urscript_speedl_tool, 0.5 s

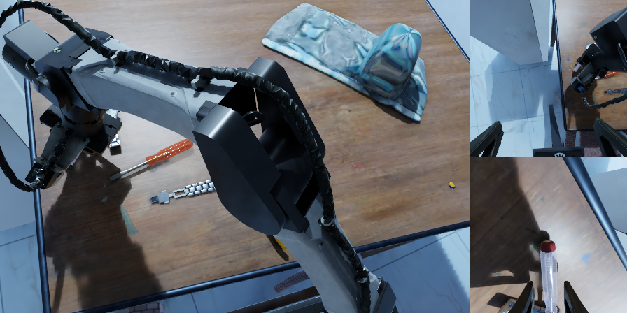R -187 546 287, -25 96 10, -89 -26 37, 32. L -294 258 136, -12 88 46, 97 0 25, 93. Camera 568, 14 88 45, 99 -15 0

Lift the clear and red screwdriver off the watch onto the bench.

speedl(in_tool([0.001, 0.002, -0.003, -0.01, 0.00, 0.00]), a=5) # right
rq_move(255) # right
speedl(in_tool([0.000, 0.000, 0.000, 0.00, 0.00, 0.00]), a=5) # left
rq_move(0) # left
